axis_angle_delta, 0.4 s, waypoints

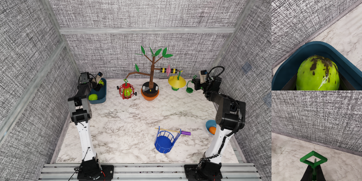R 587 -378 158, 90 32 -30, 33 -94 -1, 8. L 636 383 75, 74 -25 -63, -52 -81 -29, 62. Camera -123 70 887, 64 0 -77, 0 -100 -1

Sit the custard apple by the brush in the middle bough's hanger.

right position: -5.8 -0.2 4.8; rotation: -0.19 -0.94 -0.28 3.9; gripper: 0.0
left position: -3.0 -0.5 6.3; rotation: 0.13 -0.98 -0.13 4.4; gripper: 5.4
